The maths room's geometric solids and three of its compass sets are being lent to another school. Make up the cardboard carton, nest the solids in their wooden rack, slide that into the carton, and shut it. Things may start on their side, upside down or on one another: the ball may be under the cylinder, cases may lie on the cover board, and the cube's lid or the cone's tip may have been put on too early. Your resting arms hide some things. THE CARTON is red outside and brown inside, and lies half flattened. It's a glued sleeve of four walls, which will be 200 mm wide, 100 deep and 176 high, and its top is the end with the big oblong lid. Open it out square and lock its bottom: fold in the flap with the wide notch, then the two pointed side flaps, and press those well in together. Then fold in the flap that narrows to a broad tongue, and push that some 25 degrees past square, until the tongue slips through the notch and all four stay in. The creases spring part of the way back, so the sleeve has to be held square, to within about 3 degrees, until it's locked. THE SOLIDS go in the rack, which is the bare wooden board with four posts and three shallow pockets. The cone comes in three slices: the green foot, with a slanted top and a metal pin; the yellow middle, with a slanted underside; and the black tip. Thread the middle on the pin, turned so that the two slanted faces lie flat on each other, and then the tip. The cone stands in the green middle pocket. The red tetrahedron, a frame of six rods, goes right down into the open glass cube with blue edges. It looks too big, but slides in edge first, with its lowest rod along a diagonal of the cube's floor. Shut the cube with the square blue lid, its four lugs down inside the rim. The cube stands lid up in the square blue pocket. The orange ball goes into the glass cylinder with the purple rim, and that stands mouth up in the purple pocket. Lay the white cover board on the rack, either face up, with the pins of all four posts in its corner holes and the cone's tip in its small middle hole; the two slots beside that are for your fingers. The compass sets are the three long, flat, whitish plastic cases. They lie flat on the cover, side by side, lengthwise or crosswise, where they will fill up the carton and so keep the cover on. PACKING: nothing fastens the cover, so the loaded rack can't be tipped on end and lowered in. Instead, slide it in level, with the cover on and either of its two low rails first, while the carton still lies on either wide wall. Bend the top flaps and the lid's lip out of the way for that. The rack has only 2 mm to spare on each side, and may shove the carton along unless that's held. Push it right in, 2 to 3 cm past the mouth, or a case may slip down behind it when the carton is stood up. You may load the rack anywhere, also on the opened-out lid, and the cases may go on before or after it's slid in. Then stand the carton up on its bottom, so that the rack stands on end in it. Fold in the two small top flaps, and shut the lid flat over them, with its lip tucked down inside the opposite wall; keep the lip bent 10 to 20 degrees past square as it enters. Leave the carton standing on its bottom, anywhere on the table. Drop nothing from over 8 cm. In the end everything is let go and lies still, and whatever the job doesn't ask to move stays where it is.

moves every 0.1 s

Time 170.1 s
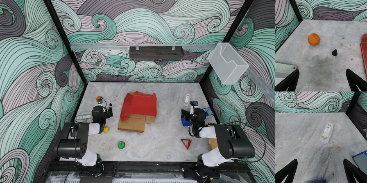C550 R598703377507546588600499493093 L435703379481550584598505520093

R500483496 L500483496
R500466493 L500467493
R500449487498500500460 L500449487498501500460
R500442485495499500460 L501440484496501499460
R501452471482499501460 L502447471484504498460
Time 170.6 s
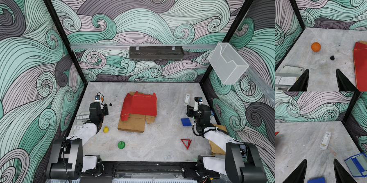C550 R598686375507542590600499493054 L435688377481547586598504519054

R502465458469498501472 L504461458472506496472
R503478446459497502481 L504475446461509495482
R502487438453496502495 L505484437455510495495
R500495433451495502500 L507491431453511495500
R498496430450495503500 L510493429453512494500
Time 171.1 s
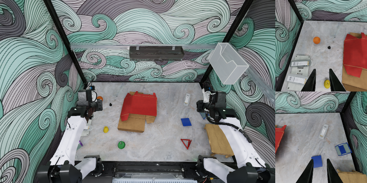C550 R600662363505571571600499495026 L435663364490572569599504510027

R498499435455495503500 L509497434457511494500
R498498440460496503500 L508498439461509494500
R497505452471496502500 L507504451472507496500
R496507465481497502500 L506506464481505497500
R496509476488497501500 L504507475488503498500
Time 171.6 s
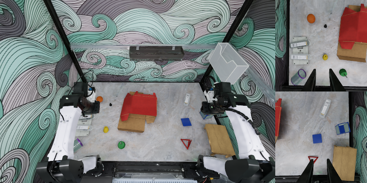C550 R600660349501591542600500498026 L437661350499591541600501500027

R498505486493498501500 L502503485493502499500
R499502492496499501500 L501500491496501499500
R499501495 L501499493
R499500497 L500498495
L500498497
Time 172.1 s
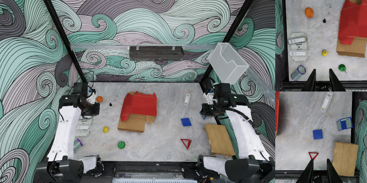C550 R599661346500593538600501499026 L438662347500593537600500499027

hold
hold
hold
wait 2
L517510506497501506500
L534520510494501512500
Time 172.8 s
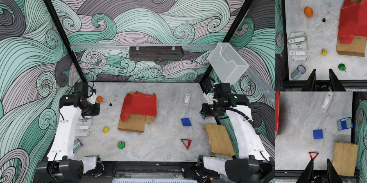C550 R599661346500593538600501499026 L438662347500593536600500499027

L556531515493502519500
L560538517495498524500
L560540517502495528500
L558538518508494529500
L559533517515496528500
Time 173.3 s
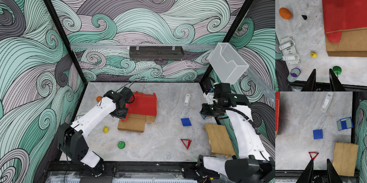C550 R599661346500593538600501499026 L472679351477593527593529480027

L561528517521498526500
L565523515527501523500
L567521512530504521500
L568520508533507518500
L569519505535510515500
